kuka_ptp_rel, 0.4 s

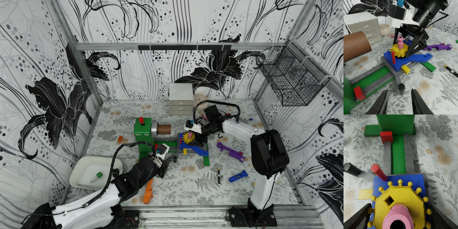R joints 21 111 78 -35 -40 -55, 364 -50 102, 5 71 -71, 100 -9 -2, 83. L joints -52 51 21 7 -10 -6, 222 76 168, 71 -60 -37, -64 -76 0, 31. Camera -125 60 884, 64 -1 -77, -1 -100 0

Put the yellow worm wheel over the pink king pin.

R: PTP_REL {A1 0.00, A2 0.00, A3 0.08, A4 -0.06, A5 0.00, A6 0.00}
R: GRIP(67.1)
L: GRIP(30.2)
